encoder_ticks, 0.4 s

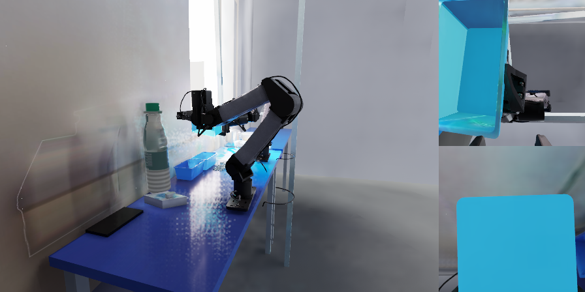R joints 64 67 28 34 26 86, 224 -8 227, 78 62 -10, -2 -14 -99, 77. L joints -17 52 27 23 65 -88, 195 94 274, 13 -99 -2, -1 -2 100, 41. Camera -152 1117 350, 27 -94 -19, -96 -28 0
2772,2805,2363,2430,2338,3029,77,1851,2636,2357,2315,2792,1049,41

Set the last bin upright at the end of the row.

2774,2801,2359,2466,2341,3029,35,1849,2627,2352,2335,2773,1040,42
